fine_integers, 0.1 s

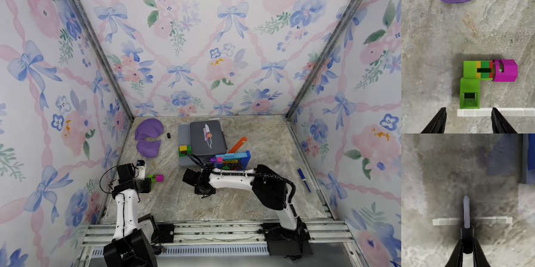R 200 58 23, 22 -2 -98, -3 -100 2, 13. L 215 365 80, 48 -1 -88, -2 -100 0, 52. Camera -116 85 900, 62 -1 -78, -1 -100 0
19963,5841,2253,31042,-362,3434,1270,21490,36489,7984,30418,-283,7824,5237

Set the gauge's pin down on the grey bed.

19959,5844,2257,31028,-354,3474,0,21485,36486,7978,30418,-284,7821,5336
